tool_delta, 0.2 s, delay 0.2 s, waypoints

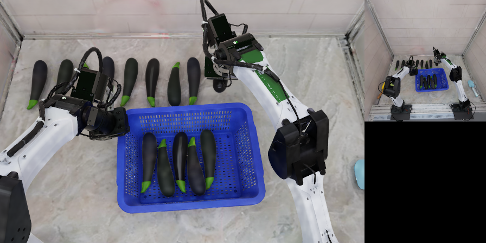R 110 777 537, 3 90 43, -100 0 5, 39. L -159 785 355, 35 91 23, -93 37 -6, 13. Camera 883, 0 90 43, 100 0 0

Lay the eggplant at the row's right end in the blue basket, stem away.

R574491386498504496494 L500500500500501500494
